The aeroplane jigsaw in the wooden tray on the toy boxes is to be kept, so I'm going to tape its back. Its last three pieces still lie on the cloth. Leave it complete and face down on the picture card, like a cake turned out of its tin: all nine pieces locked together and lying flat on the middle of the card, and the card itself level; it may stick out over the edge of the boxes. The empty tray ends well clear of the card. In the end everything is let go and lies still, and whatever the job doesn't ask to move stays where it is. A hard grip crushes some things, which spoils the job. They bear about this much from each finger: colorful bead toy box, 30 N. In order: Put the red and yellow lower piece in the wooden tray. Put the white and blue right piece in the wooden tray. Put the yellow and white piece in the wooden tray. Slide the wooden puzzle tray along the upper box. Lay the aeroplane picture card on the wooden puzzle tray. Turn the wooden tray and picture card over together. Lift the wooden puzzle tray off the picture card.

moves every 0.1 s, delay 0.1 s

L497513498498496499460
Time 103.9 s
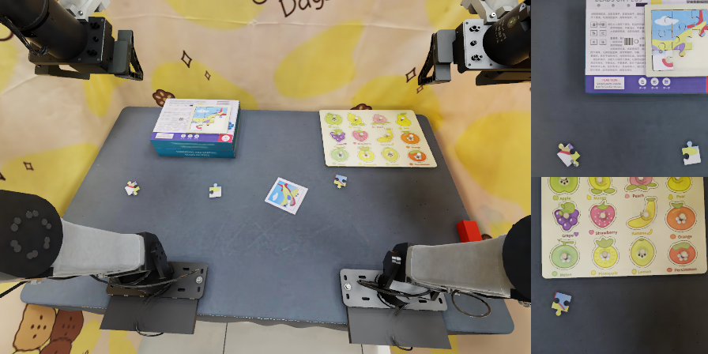C557 R575565338501588547600500498092 L434565344502588547600500495092

L494526496496493498460
L489534494495489497475
L485533491495486497493
L484530490496486497500
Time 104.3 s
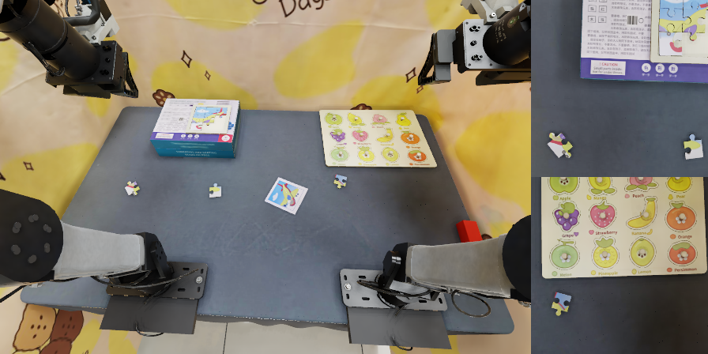C557 R575565338501588547600500498092 L432577342502592538600496503047

L483531490497485497500
L482532490497485498500
L483532490496485498500
L483532490496485498500
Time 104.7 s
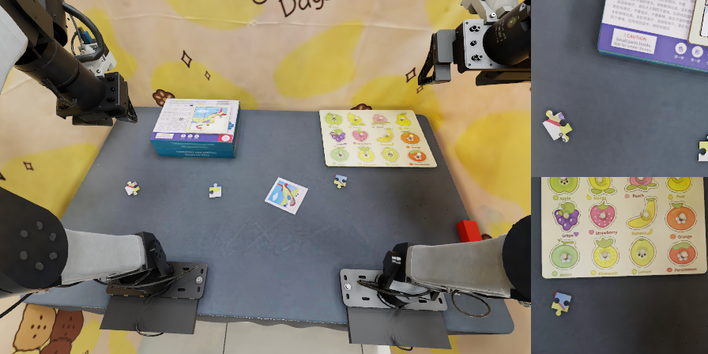C557 R575565338501588547600500498092 L427591339501595531598494517047

L482533491496485499500
L482533490496484499500
L481534490496484500500
L481535490495484500500
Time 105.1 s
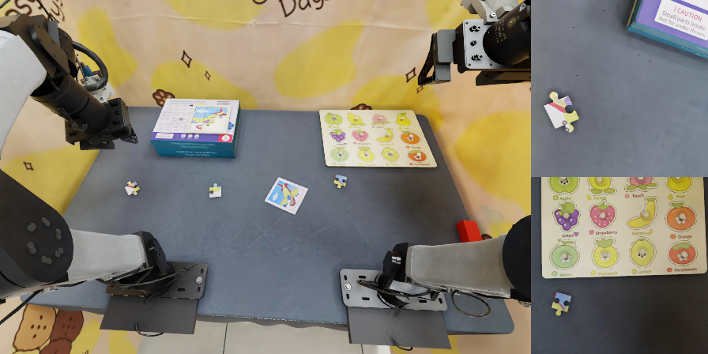C557 R575565338501588547600500498092 L422603335498597525594493532047

L481536491494484500500
L482538491494484500500
L483538491494484500500
L484534491494485500500
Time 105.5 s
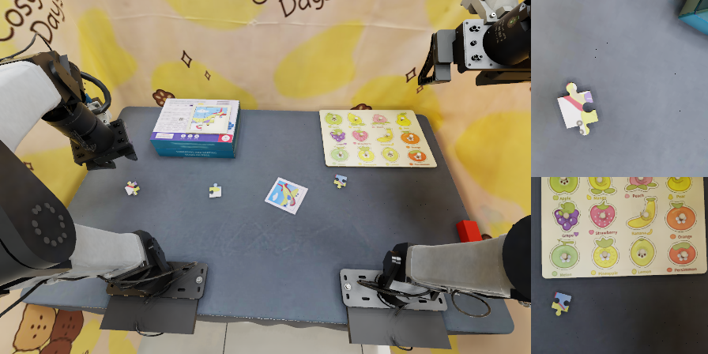C557 R575565338501588547600500498092 L417616332496598518589495546047

L487525494496488501500
L489520495497490501500
L491517497498492501500
L492517497498493501500
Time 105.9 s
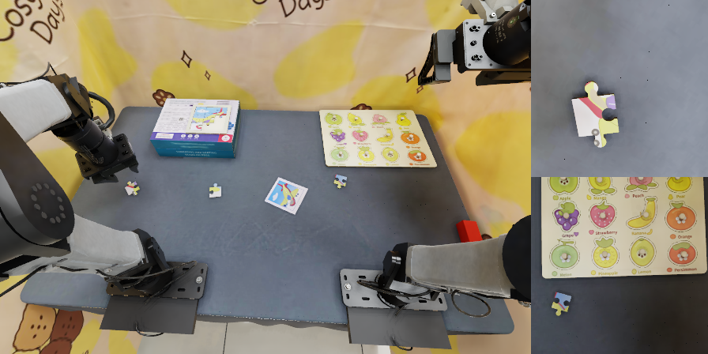C557 R575565338501588547600500498092 L414624330495599513584497554047

L493515497498494501500
L493512498499494501500
L493509499499494501500
L494509499499495501500
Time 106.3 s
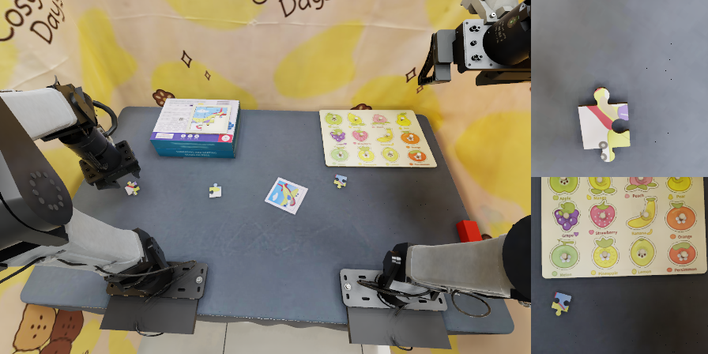C557 R575565338501588547600500498092 L413629330494599511582499558047

L494509499500495502500
L494509499500495502500
L495506498499496501500
L495504499499497501500
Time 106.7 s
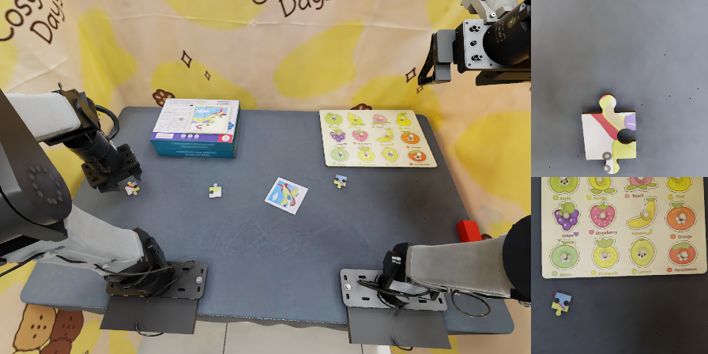C557 R575565338501588547600500498092 L413631329493599510580499560047

L495502500
L496501500
L496500501
L496500501
L496500501
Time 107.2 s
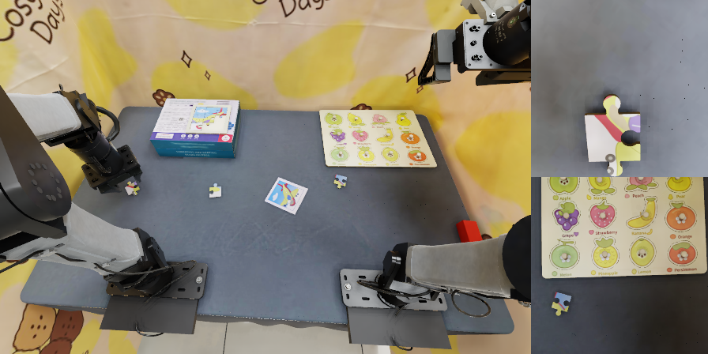C557 R575565338501588547600500498092 L413632329493599509580500560047

L497500500
hold
hold
hold
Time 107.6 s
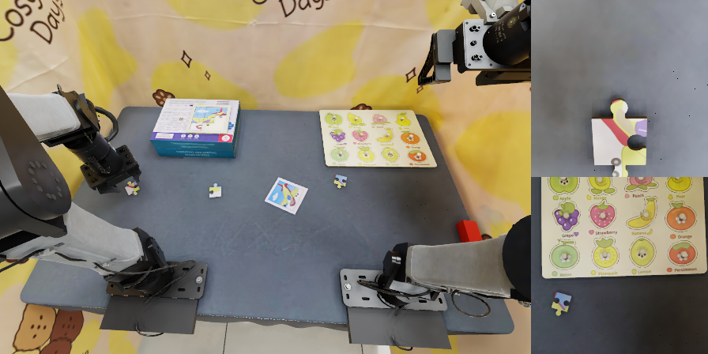C557 R575565338501588547600500498092 L412632329492599509579501561047

hold
L500506501
L499512501
L500515498
L501514496
L501511497
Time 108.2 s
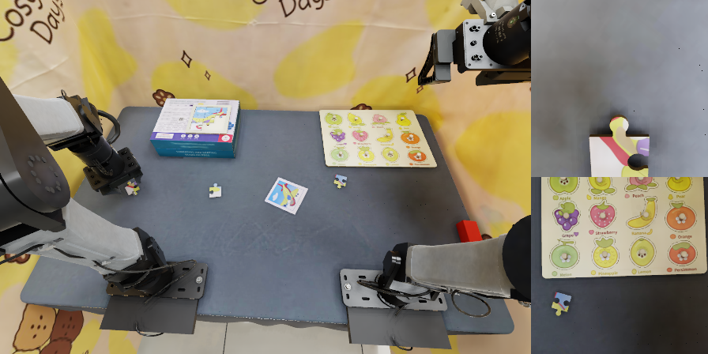C557 R575565338501588547600500498092 L411636330492599510579500562047

L501510498
L501509498500500499500
L501507498
L502506498
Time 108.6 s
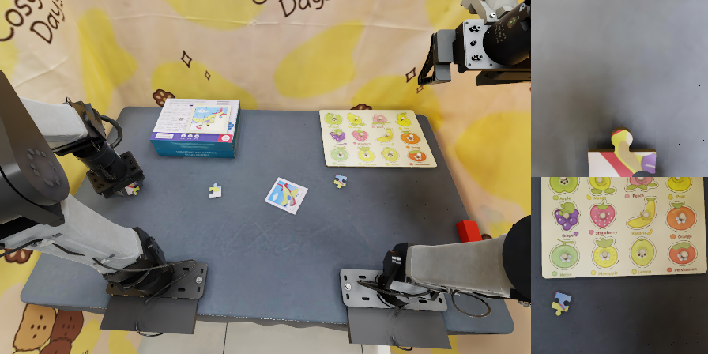C557 R575565338501588547600500498092 L411638329492599510578500562047

L502506499
L502505499
L502503499
L502502499
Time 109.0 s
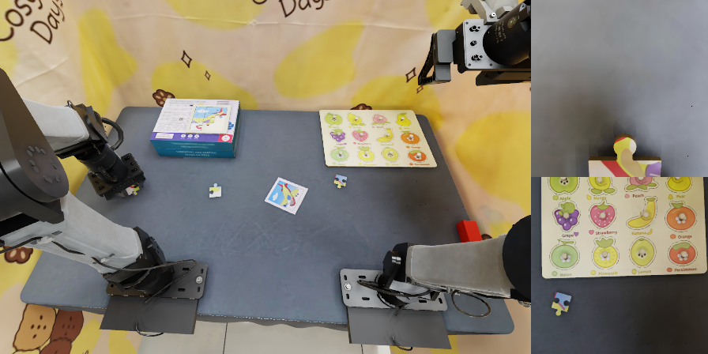C557 R575565338501588547600500498092 L411639329492599510578500562047

L502502499
L502502499
L502502499
L502502499
L502502499
L502502499
L502502499
L502502498
L501502498
L502502499
L502502499499500500492
L501502498499500500492
L502502498499500500484
L502501498499500499484
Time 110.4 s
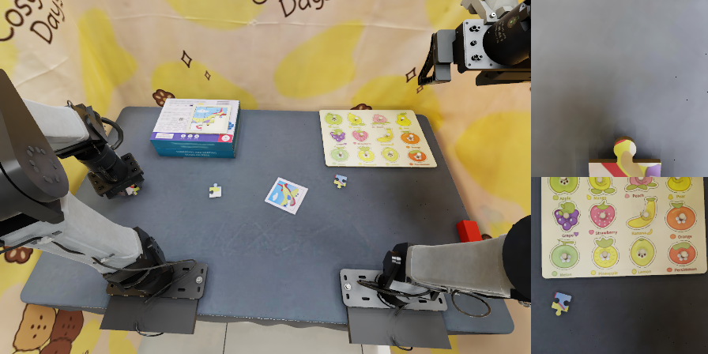C557 R575565338501588547600500498092 L411639330491599511578500562033

L503501497498500499484
L503501497498500499484
L502501498499500499492
L502501498499500499492
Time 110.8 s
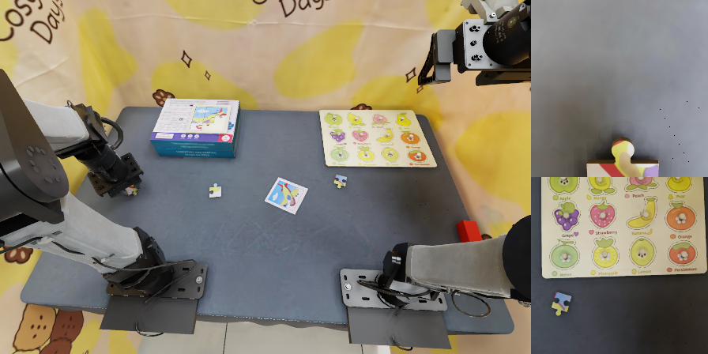C557 R575565338501588547600500498092 L411639330491599511578500562028

L502501498498500499492
L502501498
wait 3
L500496500501500501490
L499492502503500501490
L499485502
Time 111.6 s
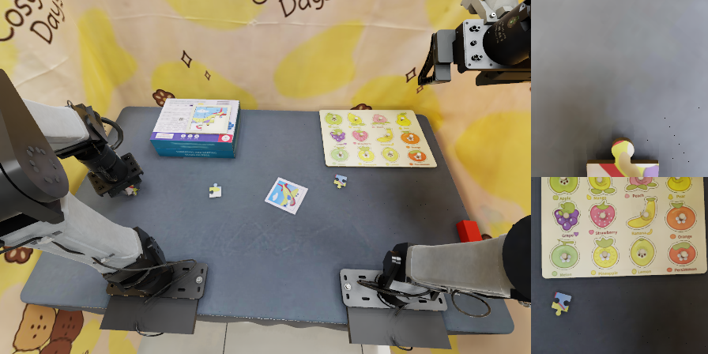C557 R575565338501588547600500498092 L411639330491599511578500562028

L499477502
L499459507503496502490
L496442516506492503490
L502430535510484506490
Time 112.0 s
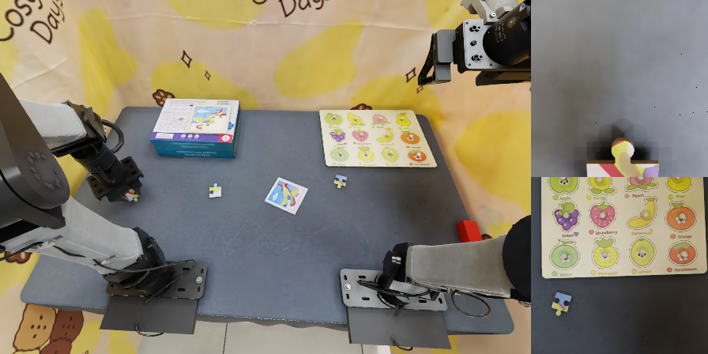C557 R575565338501588547600500498092 L414634324496600501577502564028

L513429545511478506490
L521443545509476505490
L522457542508474505490
L522469539506474504490
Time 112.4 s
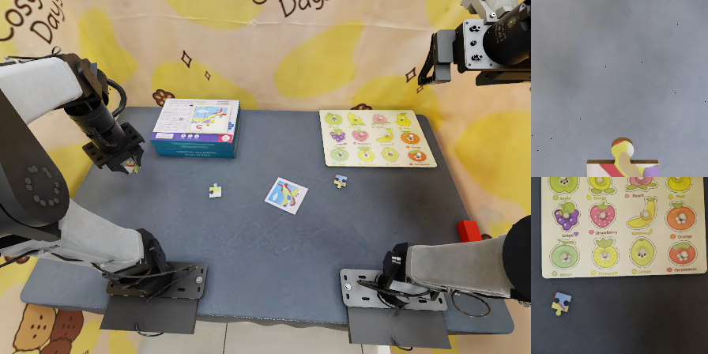C557 R575565338501588547600500498092 L422618336493600504565502576028

L514477529506479504490
L515478531507480504490
L519478532506480504490
L526478539506479503490
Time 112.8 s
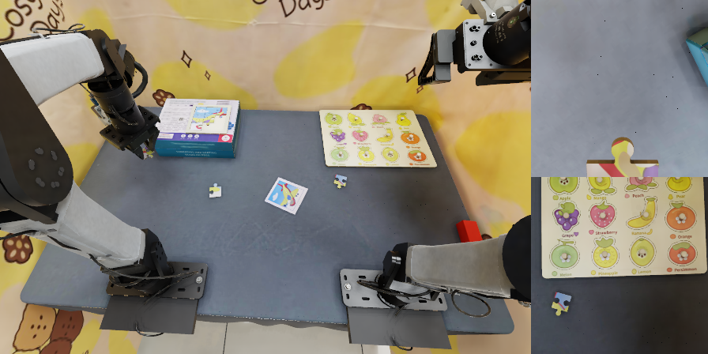C557 R575565338501588547600500498092 L429615343491600501551504586028

L518481531507482503490
L518482531507482503490
L522482532507481503490
L528483539507480503490
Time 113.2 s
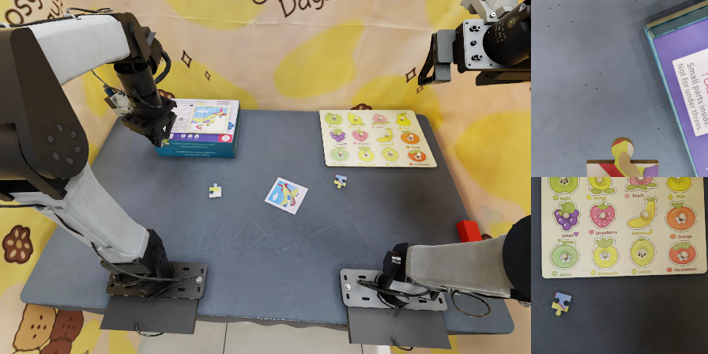C557 R575565338501588547600500498092 L438613351490599499537505593028

L521485531507484503490
L521486531507483503490
L523485532506482503490
L527486536507482502490
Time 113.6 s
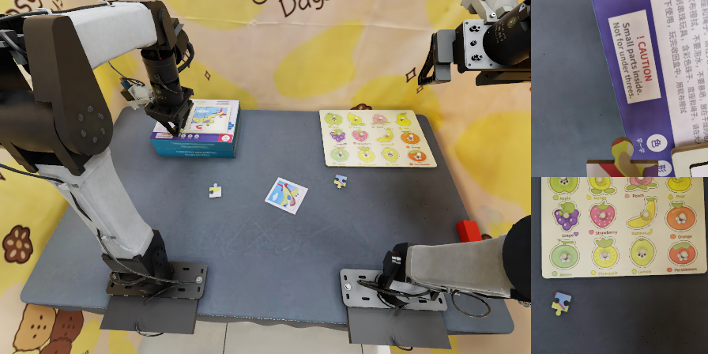C557 R575565338501588547600500498092 L446613359488599496523507597028

L522488530507484502490
L518489526507487502490
L515489524507489502490
L514490523507491501490
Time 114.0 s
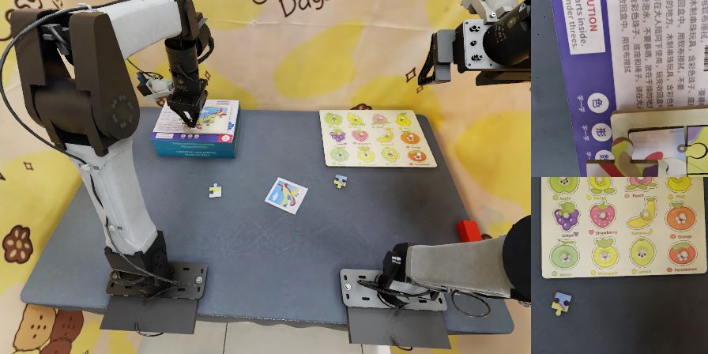C557 R575565338501588547600500498092 L453613366487599495510506599028

L512491519506493501490
L510490517506494501490
L507488514506496501490
L505490511506498501490
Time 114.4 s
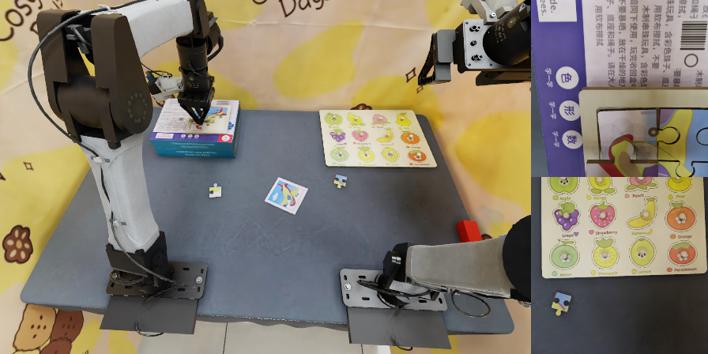C557 R575565338501588547600500498092 L456615369487599495504506600028

L504493508505499501490
L504495507505500501490
L503495507505500501490
L502497505504500501490
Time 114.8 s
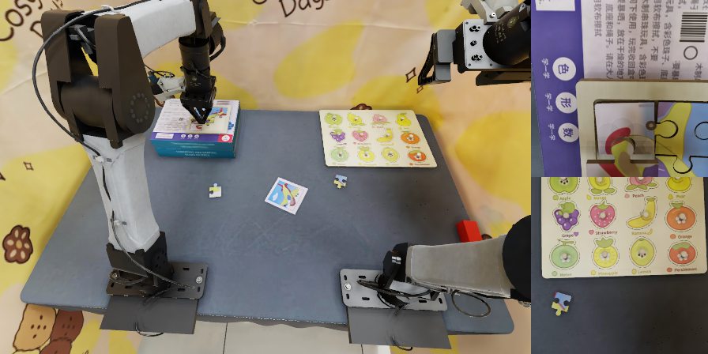C557 R575565338501588547600500498092 L457615369487599495503505600028

L502499504504500501490
L502498504504500501490
L502496504504500501490
L502493505504500501490
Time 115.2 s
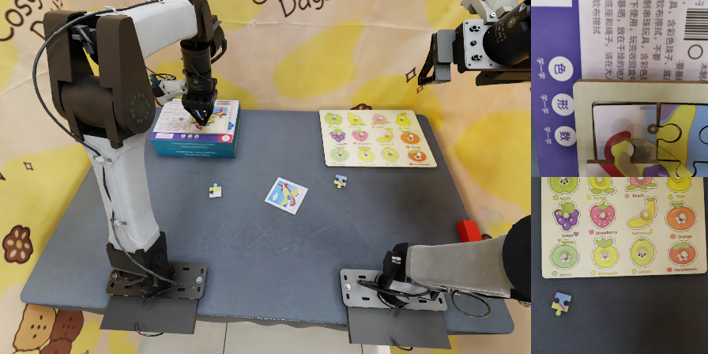C557 R575565338501588547600500498092 L457616369487599495503506600028

L501493505504500501490
L501493505504500501490
L501493505504500501490
L501493505504500501490
L500493504504500501490
L500493504503500500490
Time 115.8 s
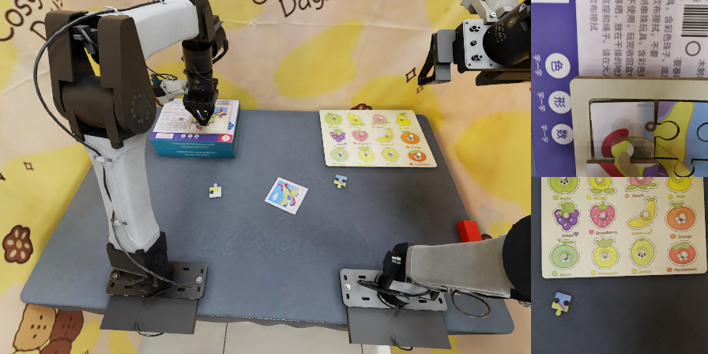C557 R575565338501588547600500498092 L458616369486599496503504600028

L500493502
L500493502
L500494502
L500494502
L500494502
L500495502
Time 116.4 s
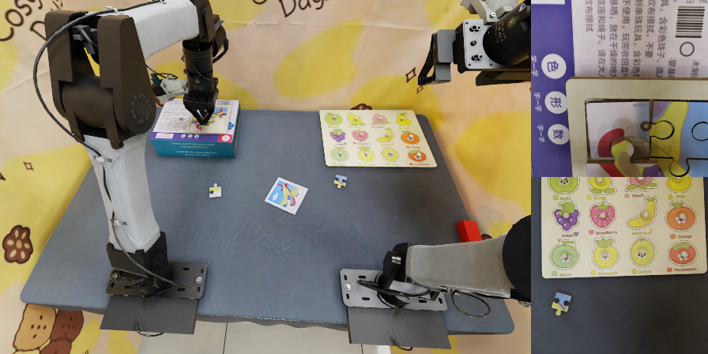C557 R575565338501588547600500498092 L458616369486599497503503600028

L500496502
L500498501
hold
hold
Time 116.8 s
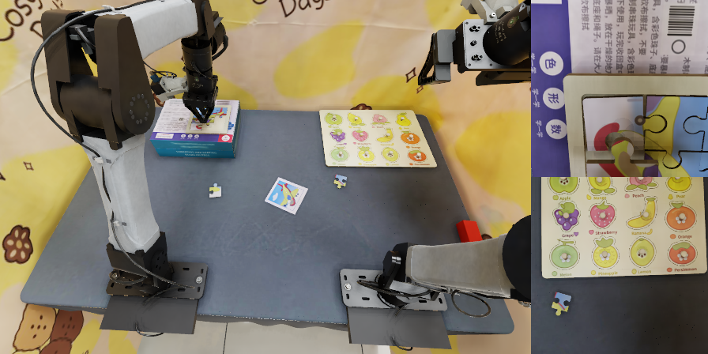C557 R575565338501588547600500498092 L458615370486599498503502600028

hold
L502503499
L504505499
L505507497
L506510496
L507512493
L504513491
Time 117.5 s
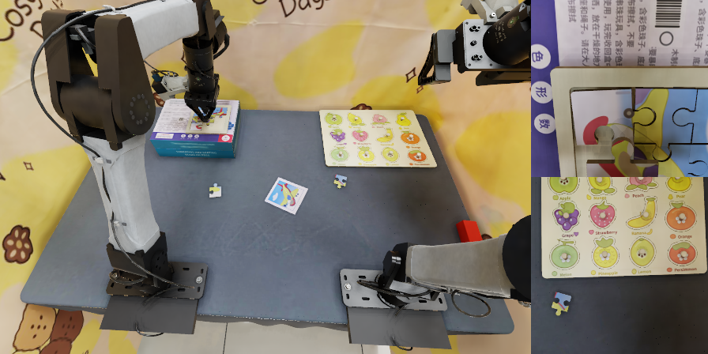C557 R575565338501588547600500498092 L459615371487599501503499600028

L503512491497500501490
L503512492
L502510492
L502510492497500501490
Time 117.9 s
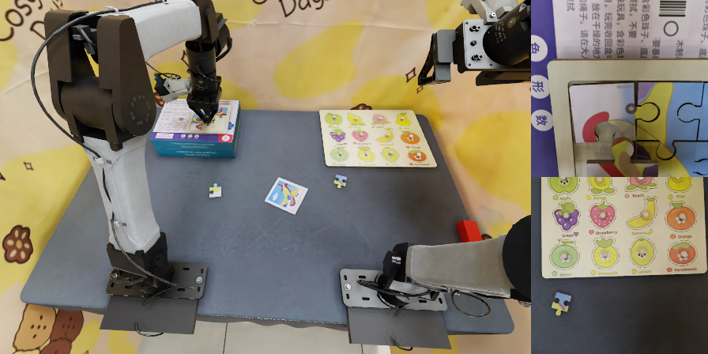C557 R575565338501588547600500498092 L460616371487599501504499600028

L500509492497500501490
L500509492497500501490
L500509492497500501490
L500508492497500501490
L500507494
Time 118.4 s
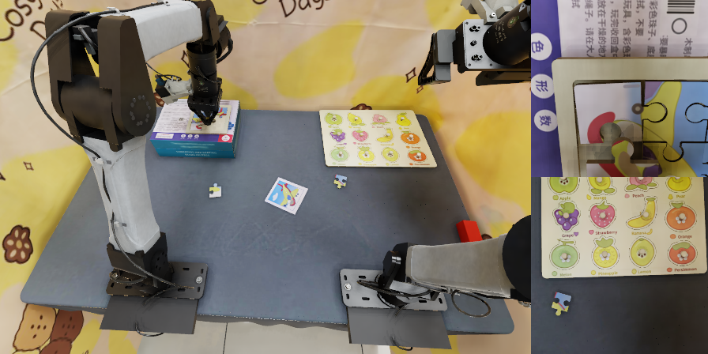C557 R575565338501588547600500498092 L460617369486599500504501600028

L500504497
L500502499
hold
hold
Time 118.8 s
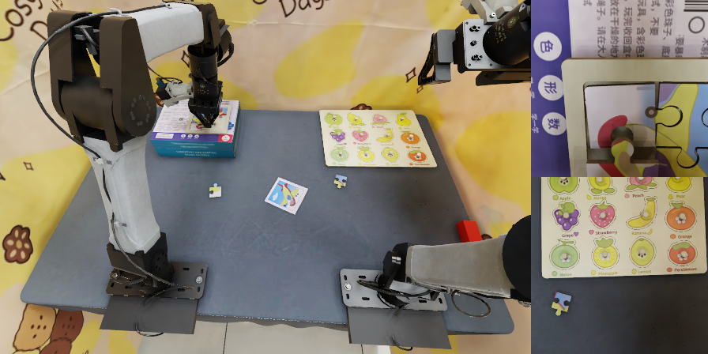C557 R575565338501588547600500498092 L460618369486599499504502600028

L500502500
L500503500500499500490
L500504499
L500504499
L500502499
hold
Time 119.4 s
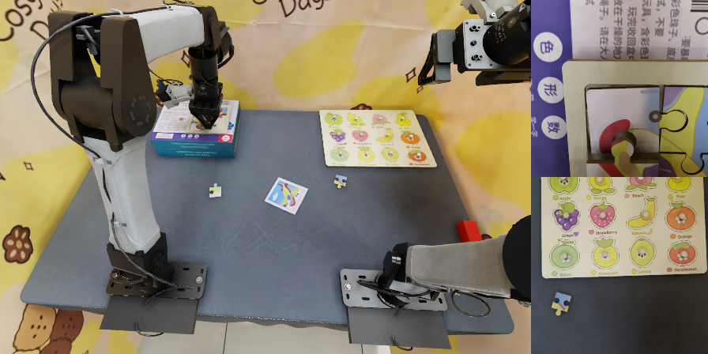C557 R575565338501588547600500498092 L460619369486599499503502600028

hold
hold
L501501500
hold
L500501500
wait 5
L499501501
hold
L498501501
L498501501
hold
hold
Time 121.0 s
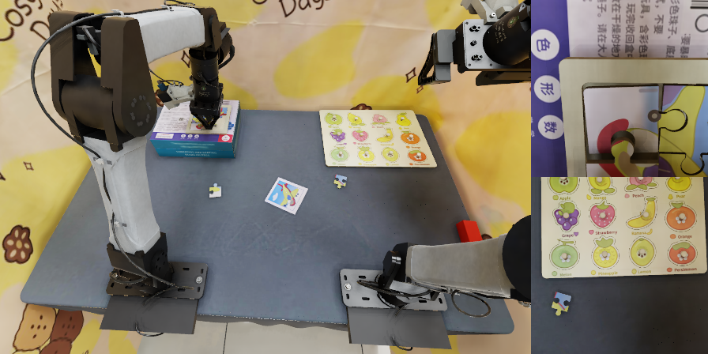C557 R575565338501588547600500498092 L461620369486599499503501600028

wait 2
L500501500499500500514
L500501500499499500513
L500501500499500500509
hold
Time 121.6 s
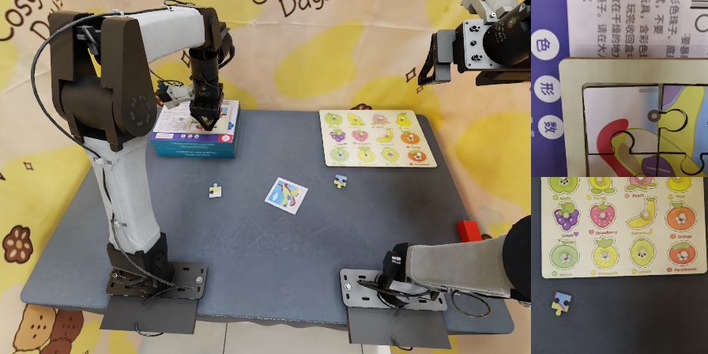C557 R575565338501588547600500498092 L461620369486599499503501600039

hold
hold
L501496502500499500506
L502490502500499500506
L506483502
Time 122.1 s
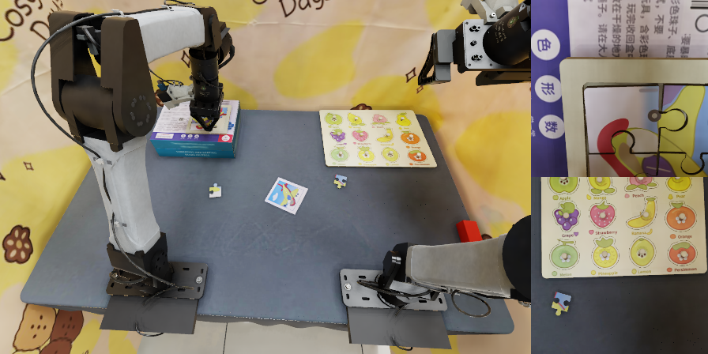C557 R575565338501588547600500498092 L460618369486599498503502600044

L511479502
L509486503
L508495503
L505502501
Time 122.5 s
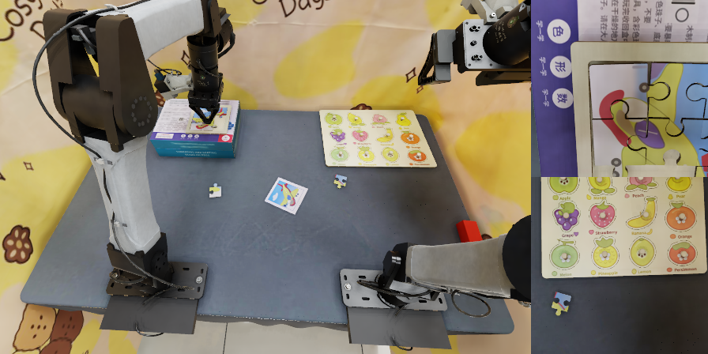C557 R575565338501588547600500498092 L462612369486599500502500600044

L504503500
L504502500
L504502500
L503501500
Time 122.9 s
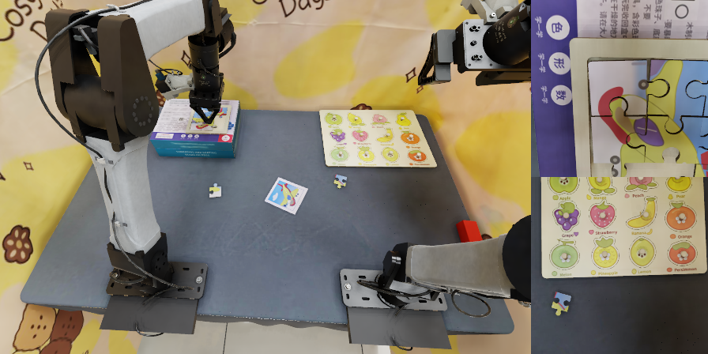C557 R575565338501588547600500498092 L462613369486599499502501600044

L502500500
hold
hold
hold
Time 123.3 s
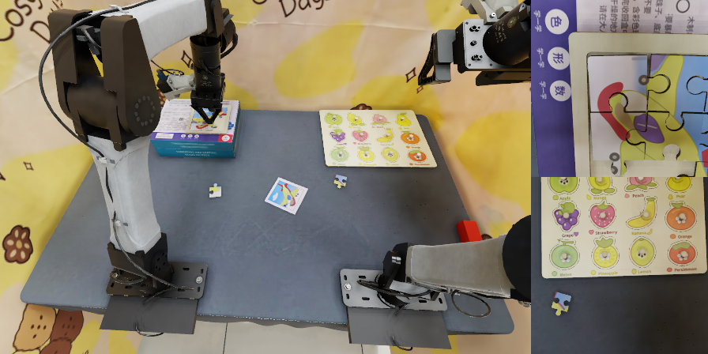C557 R575565338501588547600500498092 L463613369486599499501501600044

hold
L513499495500508499500
L525498490499516498500
L535499485499523498500
L538500482498527497500
L537501479498528497500
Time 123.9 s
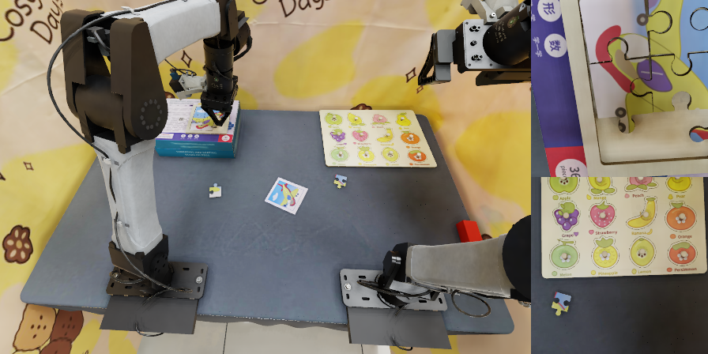C557 R575565338501588547600500498092 L473614366486599500519503598044

L537501479499529497500
L537500479500529497500
L537497479500529496500
L537496480500529496500
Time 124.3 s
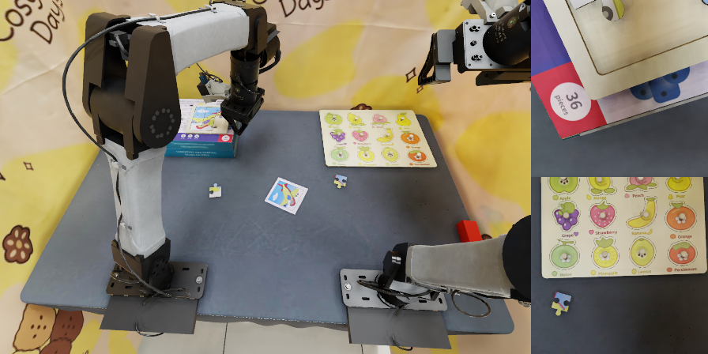C557 R575565338501588547600500498092 L487616360488599501546505589044

L536496480501529496500
L537498481501530497500
L536500480501530497500
L536501481500530497500
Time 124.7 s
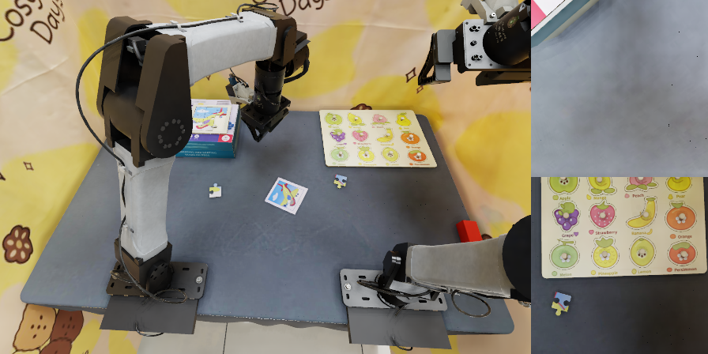C557 R575565338501588547600500498092 L500616354491600504570503572044

L536503482500529498500
L537505483500529498500
L540507485501530498500
L541508486501530498500
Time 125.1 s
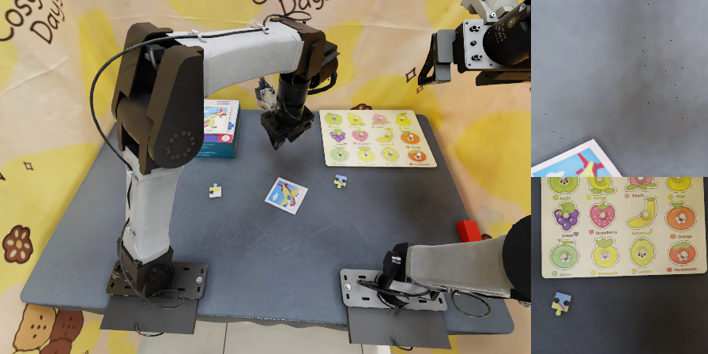C557 R575565338501588547600500498092 L512618348494600506587502549044

L540507487501530499500
L540508487502530499500
L541508487502530498500
L540509487502530499500
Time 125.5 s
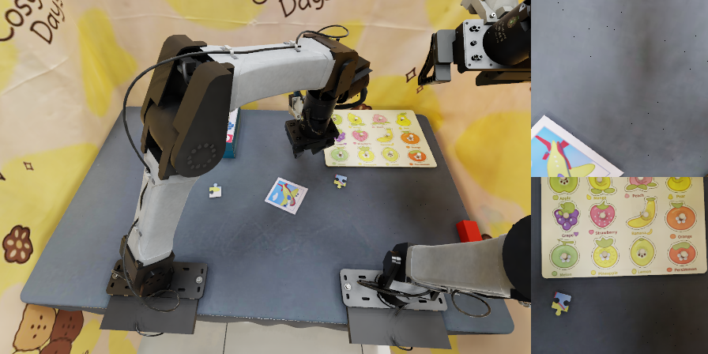C557 R575565338501588547600500498092 L526621342496600508598502521044

L540510488502530499500
L537511489503528499500
L532511491503525499500
L526509493503522500500
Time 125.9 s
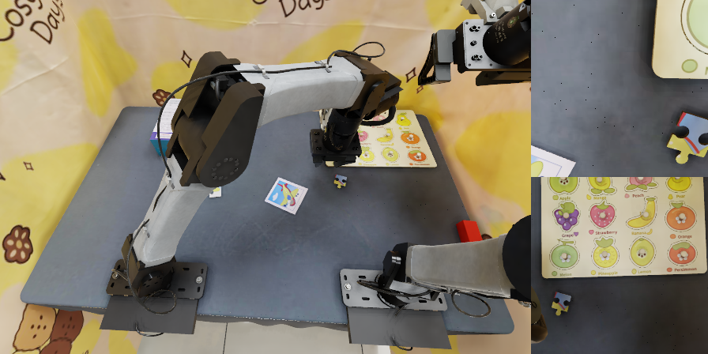C557 R575565338501588547600500498092 L538625337499600510600501494044

L516504499502515500500
L513505501502512499500
L510507502502510499500
L511508501502509499500
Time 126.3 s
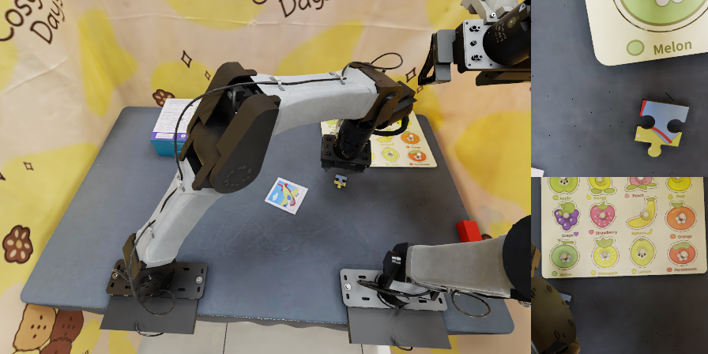C557 R575565338501588547600500498092 L542627336501599510598501482044

L510509499502508500500
L510508500502507500500
L509506501502507499500
L509505502503507499500
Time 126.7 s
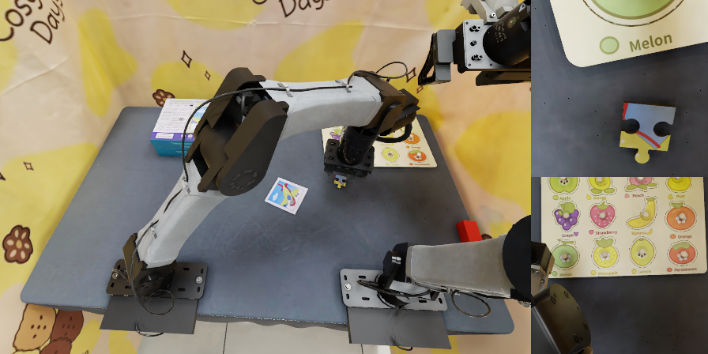C557 R575565338501588547600500498092 L545630334500600510597502477044

L509505502503507499500
L506505502502505499500
L505503503502504499500
L503501504502503500500
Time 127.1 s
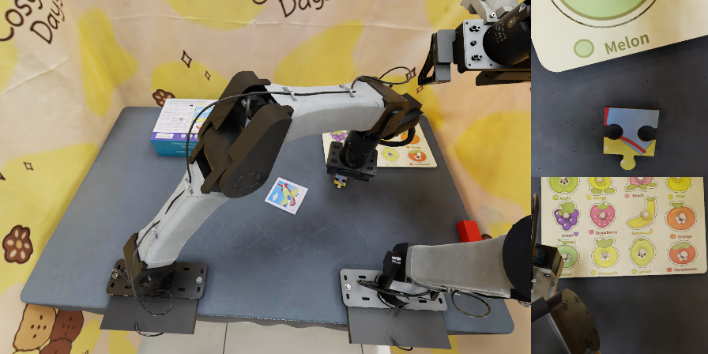C557 R575565338501588547600500498092 L546631334502599511597501474044

L502501504502503500500
L502501504502503500500
L501500503502503500500
L501500503
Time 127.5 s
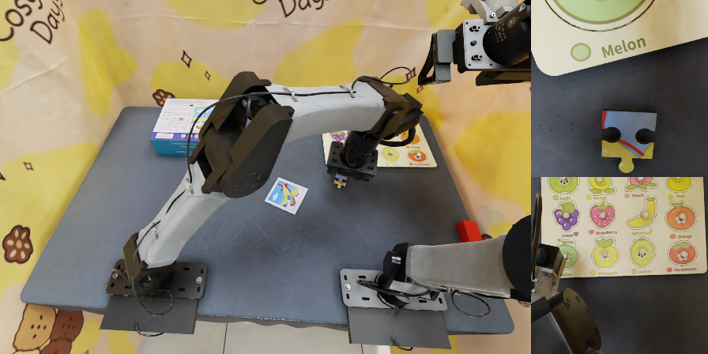C557 R575565338501588547600500498092 L547631334502599511596501473044

L501501502
hold
hold
hold
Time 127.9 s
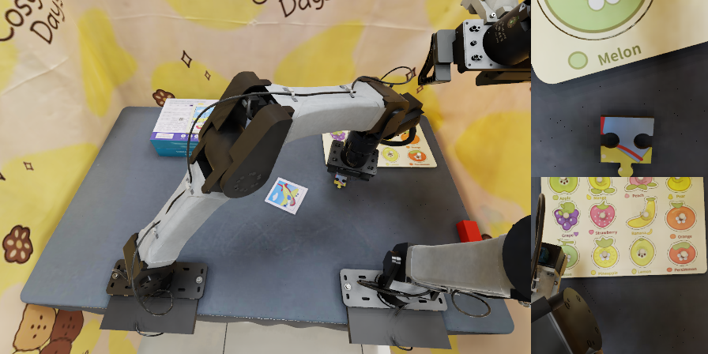C557 R575565338501588547600500498092 L547631335502599513596502471044

hold
L501508498499500500495
L503513497499501500495
L501517495
L498518494498502502500
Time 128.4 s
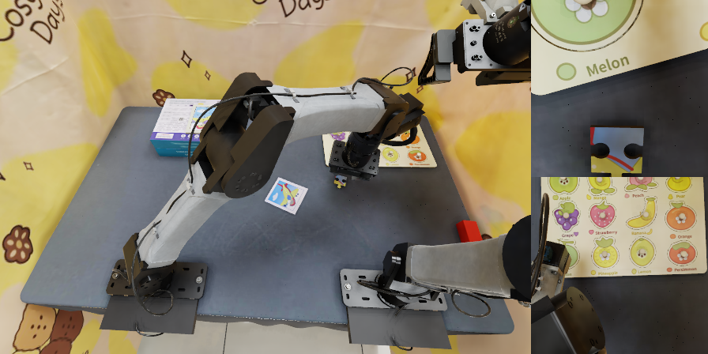C557 R575565338501588547600500498092 L549633335505599514596500471041

L495518494498501503500
L494516495498501503500
L494513495498501503500
L494513496498501502500
